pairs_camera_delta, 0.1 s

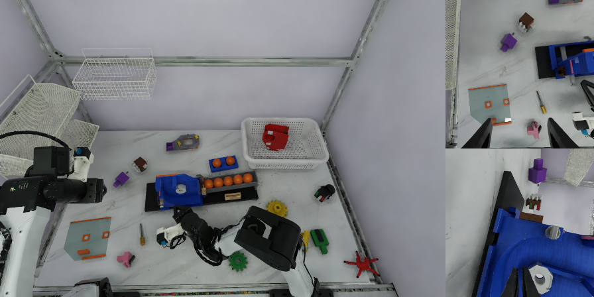R -169 220 890, -59 -37 72, -26 -75 -60, 6. L -379 123 707, -2 17 99, 100 -1 2, 57. Camera 891, 1 -65 -76

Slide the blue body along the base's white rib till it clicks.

R: position x=-1 y=+22 z=+0 rotation rx=-11.9 ry=+1.1 rz=-9.5 grip=-6 | L: position x=+0 y=+0 z=+0 grip=-1
